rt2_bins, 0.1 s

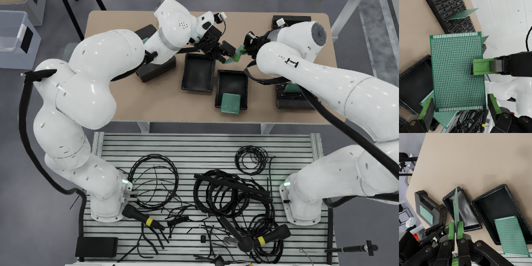R 474 -141 211, 40 49 -77, -50 -59 -64, 3. L 445 -94 183, -21 -76 -61, -41 -50 76, 82. Camera -215 18 1148, 35 1 -94, 2 -100 -1

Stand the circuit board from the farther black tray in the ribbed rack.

0 128 121 128 128 132 122 255 125 133 129 135 128 131 0
